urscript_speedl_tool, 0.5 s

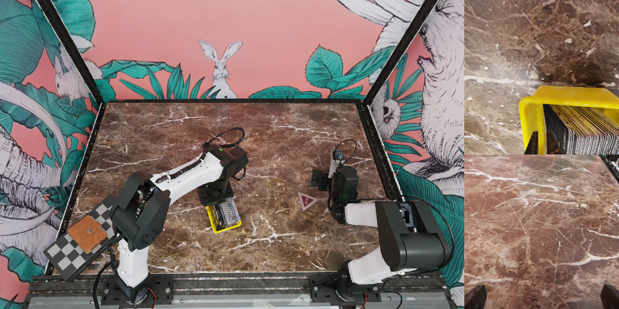R 361 843 477, 13 50 86, 99 -11 -8, 95. L -53 832 344, -14 99 -6, 94 15 30, 7. Camera 893, 1 84 54, 100 -1 0

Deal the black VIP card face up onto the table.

speedl(in_tool([0.000, 0.000, 0.000, 0.00, 0.00, 0.00]), a=5) # right
rq_move(0) # right
speedl(in_tool([-0.009, 0.000, 0.005, 0.00, 0.00, 0.00]), a=5) # left
rq_move(236) # left
